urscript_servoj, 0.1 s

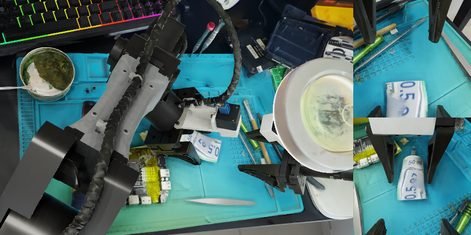R joints 8 100 45 -3 -42 -46, 342 -144 54, 30 72 -62, 92 -39 -1, 56. L joints -32 149 119 -52 52 78, 367 -73 19, -34 -72 -61, -91 41 2, 56. Camera 151 200 707, 34 -31 -89, -10 -95 29
servoj([0.1481, 1.7414, 0.7904, -0.0518, -0.7314, -0.7954]) # right
rq_move(101) # right
servoj([-0.5532, 2.5930, 2.0820, -0.9126, 0.9124, 1.3619]) # left
rq_move(102) # left

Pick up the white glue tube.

rq_move(103) # right
servoj([-0.5397, 2.5749, 2.1113, -0.9713, 0.9136, 1.3819]) # left
rq_move(100) # left
